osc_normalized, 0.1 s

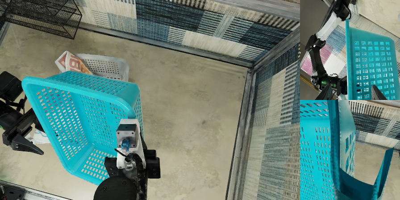R 329 -182 403, 84 17 -52, 23 -97 7, 8. L 251 60 281, -31 -93 -22, 83 -15 -53, 54. Camera 304 -216 866, 22 5 -97, 24 -97 0

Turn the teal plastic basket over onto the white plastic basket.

[0.008, 0.012, -0.009, 0.010, -0.016, 0.006, 1.00, 0.000, 0.000, 0.000, 0.000, 0.000, 0.000, -0.15]
